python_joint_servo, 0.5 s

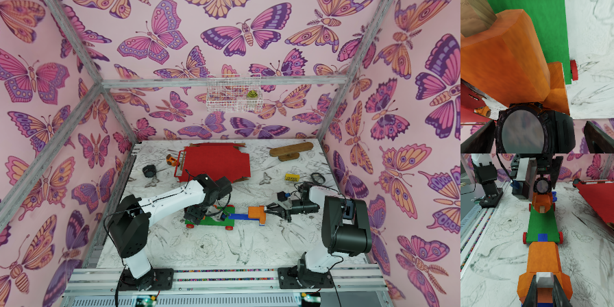R joints -9 94 45 -57 -71 -107, 230 -175 125, 5 95 -31, 100 -6 -1, 15. L joints -50 103 79 -75 -24 61, 243 124 119, 21 37 -90, -92 39 -6, 92. Camera -107 -27 906, 63 0 -77, -1 -100 -1
right.servo_j([-0.157, 1.633, 0.778, -0.995, -1.247, -1.869])
right.gripper.move(0.015)
left.servo_j([-0.873, 1.806, 1.380, -1.304, -0.421, 1.058])
left.gripper.move(0.092)

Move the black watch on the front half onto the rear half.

right.servo_j([-0.158, 1.634, 0.778, -0.993, -1.247, -1.869])
right.gripper.move(0.014)
left.servo_j([-0.861, 1.806, 1.371, -1.296, -0.421, 1.061])
